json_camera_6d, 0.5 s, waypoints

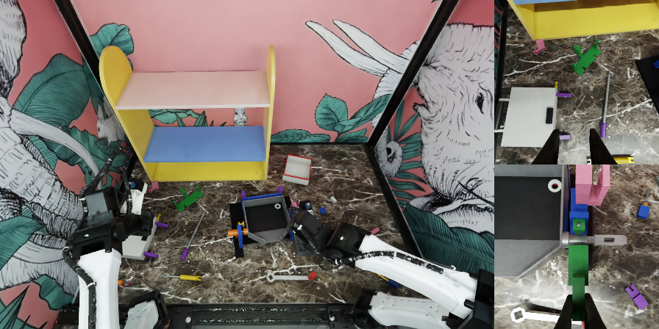R 177 230 771, -8 16 98, 99 -13 10, 9. L -298 152 729, 6 -1 100, 100 8 -6, 28. Camera 878, 0 -64 -77
{"right": {"position": [0.177, 0.230, 0.771], "rotation": [-0.141, -0.979, 0.145, 0.987, -0.128, 0.098], "gripper": 0.009}, "left": {"position": [-0.298, 0.152, 0.729], "rotation": [0.075, -0.997, -0.010, 0.995, 0.076, -0.064], "gripper": 0.028}}

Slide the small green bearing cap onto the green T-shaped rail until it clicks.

{"right": {"position": [0.172, 0.215, 0.779], "rotation": [-0.141, -0.979, 0.148, 0.987, -0.128, 0.098], "gripper": 0.000}, "left": {"position": [-0.298, 0.152, 0.729], "rotation": [0.075, -0.997, -0.010, 0.995, 0.076, -0.063], "gripper": 0.027}}
